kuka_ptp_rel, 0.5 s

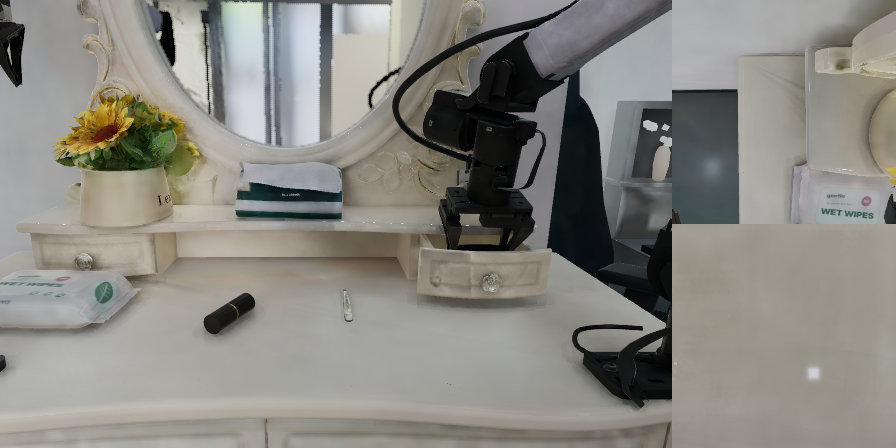R joints 41 82 50 -48 10 42, 219 -243 61, 25 0 -97, -2 -100 0, 68. L joints 12 78 99 -86 6 11, 273 445 297, 44 0 -90, 1 -100 0, 92. Camera -414 -22 269, 97 -3 -25, -3 -100 1

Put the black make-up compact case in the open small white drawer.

R: PTP_REL {A1 0.02, A2 0.28, A3 0.27, A4 -0.14, A5 0.08, A6 0.19}
R: GRIP(81.7)
